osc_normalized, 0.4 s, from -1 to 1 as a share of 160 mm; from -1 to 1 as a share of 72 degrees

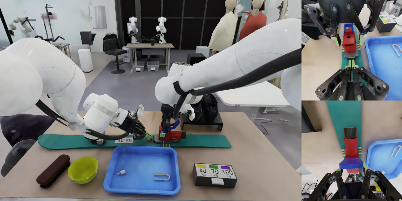R 552 -49 73, 1 20 -98, -100 7 0, 64. L 550 17 37, 2 -79 -61, -100 -2 0, 0. Camera -99 1 590, 88 1 -47, 1 -100 0

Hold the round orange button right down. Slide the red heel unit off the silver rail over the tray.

[0.004, -0.003, -0.013, 0.004, -0.001, 0.001, 0.42, 0.002, -0.001, -0.027, 0.000, 0.000, 0.000, 0.99]
